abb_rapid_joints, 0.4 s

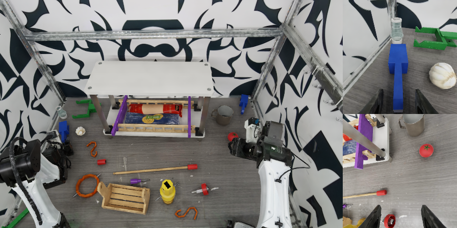R joints -20 64 59 -52 -24 -2, 287 -334 203, 60 21 -77, -7 -95 -32, 57. L joints 19 119 31 72 2 0, 425 452 36, 91 30 -29, 31 -95 0, 45. Camera -110 -83 889, 63 0 -77, -1 -100 -1
T_ROB_R: MoveAbsJ [-20.4,64.3,59.1,-51.6,-24.0,-2.1], vmax, fine, tool0;
T_ROB_R: g_MoveTo 57.4;
T_ROB_L: MoveAbsJ [19.3,118.8,31.5,71.8,2.2,-0.2], vmax, fine, tool0;
T_ROB_L: g_MoveTo 44.6;

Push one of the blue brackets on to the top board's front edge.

T_ROB_R: MoveAbsJ [-18.7,62.6,62.4,-55.9,-13.7,-6.7], vmax, fine, tool0;
T_ROB_R: g_MoveTo 57.9;
T_ROB_L: MoveAbsJ [19.5,118.8,31.7,72.4,2.2,-0.2], vmax, fine, tool0;
T_ROB_L: g_MoveTo 44.3;
